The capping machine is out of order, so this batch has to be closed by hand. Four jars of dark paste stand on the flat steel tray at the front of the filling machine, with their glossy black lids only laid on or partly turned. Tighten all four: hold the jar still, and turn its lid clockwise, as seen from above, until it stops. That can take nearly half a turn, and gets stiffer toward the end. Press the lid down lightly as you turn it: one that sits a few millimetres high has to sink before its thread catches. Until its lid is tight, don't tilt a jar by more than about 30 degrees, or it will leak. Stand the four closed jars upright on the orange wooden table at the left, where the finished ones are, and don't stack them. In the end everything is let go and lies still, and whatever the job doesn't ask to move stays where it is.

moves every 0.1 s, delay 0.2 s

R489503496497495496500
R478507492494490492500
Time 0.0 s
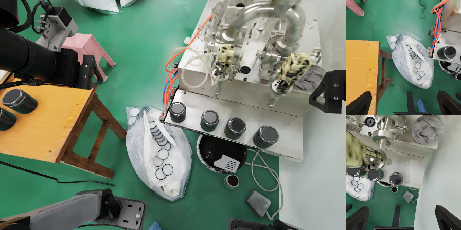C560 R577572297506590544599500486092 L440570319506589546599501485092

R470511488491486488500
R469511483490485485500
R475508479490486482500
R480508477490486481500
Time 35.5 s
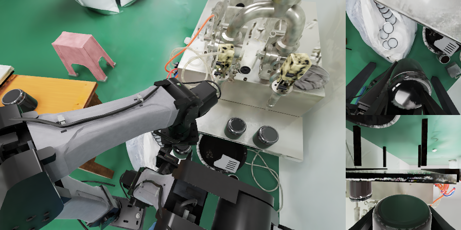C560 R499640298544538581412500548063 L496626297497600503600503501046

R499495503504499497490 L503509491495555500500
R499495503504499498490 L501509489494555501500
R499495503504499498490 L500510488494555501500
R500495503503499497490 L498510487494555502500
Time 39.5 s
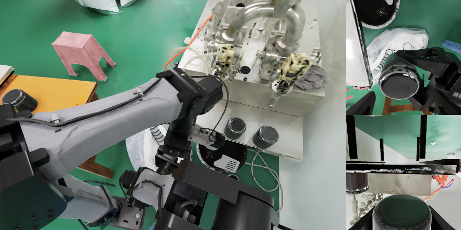C560 R498636299544531584411500546063 L497621295495600498483498402082

R501503498 L508488507505411495500
R502501498 L509488507505411495500
R502500499 L509488507505411495500
L509488507505411495500
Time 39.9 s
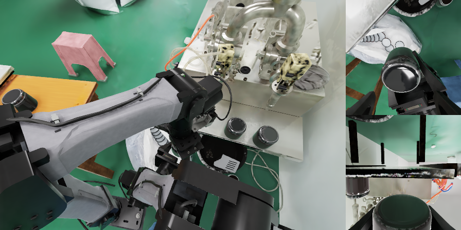C560 R498638299544534583411499546063 L497621295494600498561502420082

L509488507505411495500
L509488507505411495500
L509488507505411495500
L509488507504411495500
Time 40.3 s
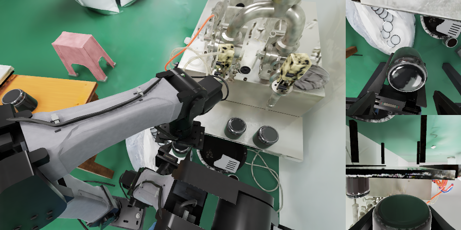C560 R498638298544534583411500546063 L496620294494600498599506491082

L509488506504411495500
L509491506504435495500
L509494506503458494500
L509497506503478494500
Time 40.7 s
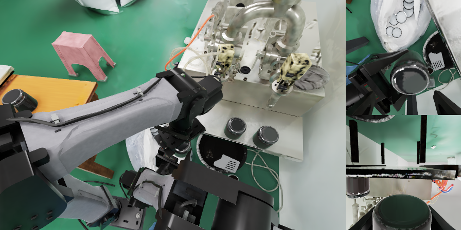C560 R498638298544534583411501546063 L496620294493600498575506566082

L509500506502488494500
L509503506502493494500
L509505506502495494500
L509504506502496494500
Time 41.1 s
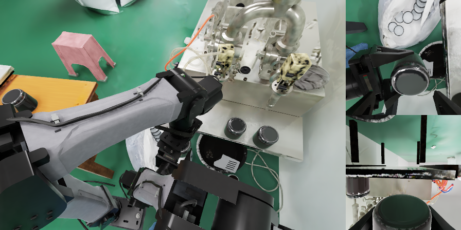C560 R498638298544534583411501546063 L496621294493600497557506582082

L510501507502497493500
L511499507502497493500
L510499507502498493500
L510498507502497494500
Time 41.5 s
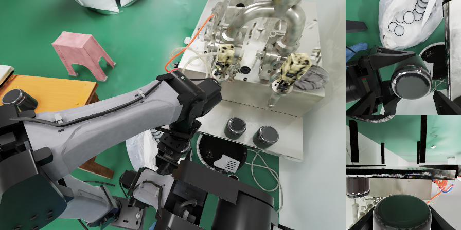C560 R498638298544534583411501546063 L496622294493600497556506583082

L510498506502498494500
L508498505502498494500
L506498504501499496500
L504498502501499497500
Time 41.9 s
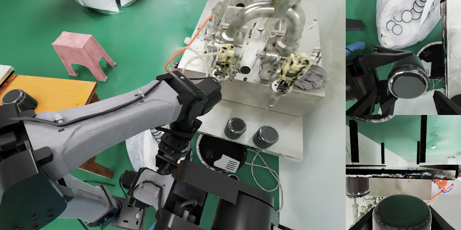C560 R498638298544534583411501546063 L497622295496600498555504584082

L502497501
L501497500
L500497500
L500497499
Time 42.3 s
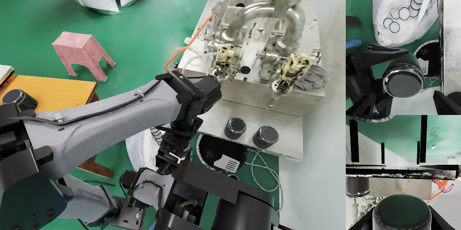C560 R498638298544534583411501546063 L498623295498600499554502584082

L500497499
L500497499
L500498500
hold
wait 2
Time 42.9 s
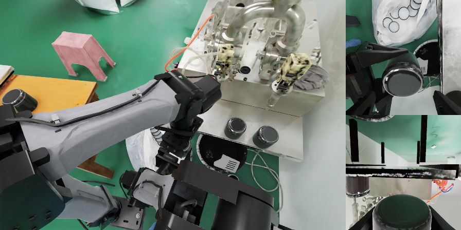C560 R498638298544534583411501546063 L499622295499600499554501584082

L499505499
L498509499
L498512499
L499512500
L501511501
L501511501
